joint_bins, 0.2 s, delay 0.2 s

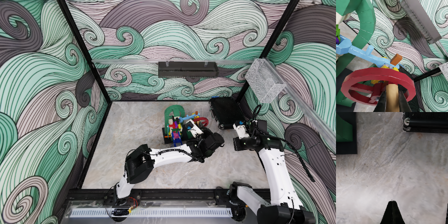R joints -10 59 59 -64 -9 -17, 235 -321 190, 46 6 -88, 14 -99 0, 0. L joints -70 116 93 -6 -67 -73, 318 -121 249, 98 -1 -18, 12 -69 71, 16. Camera -126 57 887, 64 0 -76, 0 -100 0

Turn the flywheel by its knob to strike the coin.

128 128 128 128 128 128 0 127 135 139 123 128 127 41
